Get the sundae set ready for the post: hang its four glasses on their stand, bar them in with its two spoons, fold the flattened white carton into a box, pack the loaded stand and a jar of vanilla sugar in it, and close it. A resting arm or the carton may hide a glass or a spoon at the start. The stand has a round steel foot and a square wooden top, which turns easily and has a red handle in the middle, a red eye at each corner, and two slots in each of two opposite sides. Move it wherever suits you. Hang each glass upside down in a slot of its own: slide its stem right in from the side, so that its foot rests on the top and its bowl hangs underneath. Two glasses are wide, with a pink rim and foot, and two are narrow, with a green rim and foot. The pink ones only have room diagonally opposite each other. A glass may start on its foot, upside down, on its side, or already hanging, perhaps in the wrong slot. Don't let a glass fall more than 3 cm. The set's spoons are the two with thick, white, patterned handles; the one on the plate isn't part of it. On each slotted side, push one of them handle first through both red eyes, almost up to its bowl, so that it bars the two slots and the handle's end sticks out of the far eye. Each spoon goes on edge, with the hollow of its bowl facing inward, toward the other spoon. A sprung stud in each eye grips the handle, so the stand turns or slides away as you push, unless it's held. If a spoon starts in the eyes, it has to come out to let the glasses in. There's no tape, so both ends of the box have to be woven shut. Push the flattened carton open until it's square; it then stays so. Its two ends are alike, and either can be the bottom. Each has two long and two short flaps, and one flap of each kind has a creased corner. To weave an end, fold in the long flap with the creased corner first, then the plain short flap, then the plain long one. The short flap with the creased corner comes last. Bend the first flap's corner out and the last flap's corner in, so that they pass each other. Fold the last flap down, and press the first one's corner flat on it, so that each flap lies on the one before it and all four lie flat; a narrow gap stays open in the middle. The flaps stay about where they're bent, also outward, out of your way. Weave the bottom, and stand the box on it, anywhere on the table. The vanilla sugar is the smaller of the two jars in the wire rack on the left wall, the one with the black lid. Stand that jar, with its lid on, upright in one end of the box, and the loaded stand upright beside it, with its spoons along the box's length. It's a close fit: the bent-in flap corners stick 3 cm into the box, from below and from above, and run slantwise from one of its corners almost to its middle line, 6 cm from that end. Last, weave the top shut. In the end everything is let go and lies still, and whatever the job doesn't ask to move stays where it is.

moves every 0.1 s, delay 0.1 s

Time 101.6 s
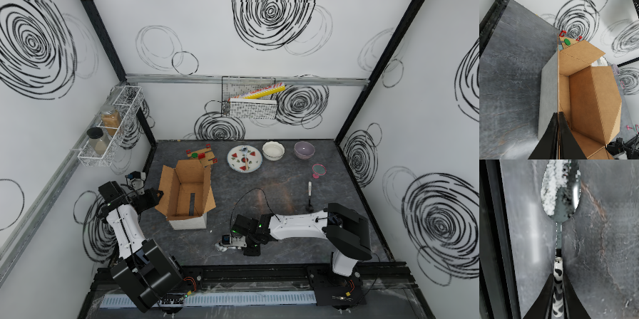C550 R511720312476597498498501600013 L425679354533561572585448506003

L508504495496502497500
L507504495496502497500
L505503495497501497500
L504503496497500498500
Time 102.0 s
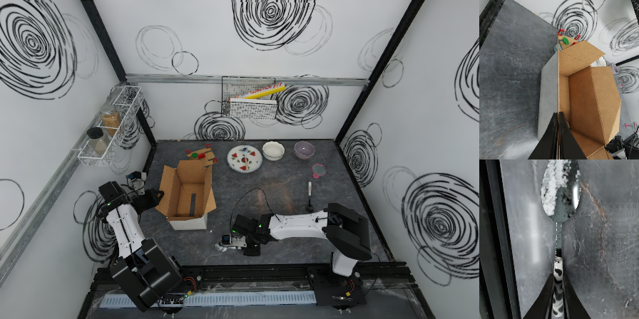C550 R511720312476597498498501600013 L426679354535561571585447504003

L502502497
L501502497
L501502497
L501502498
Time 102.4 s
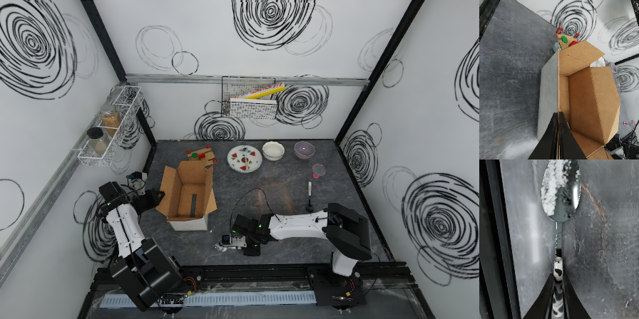C550 R511720312476597498498501600013 L426679353535561571584447504003

L500502498
L500502498
L500502498
L500502499
hold
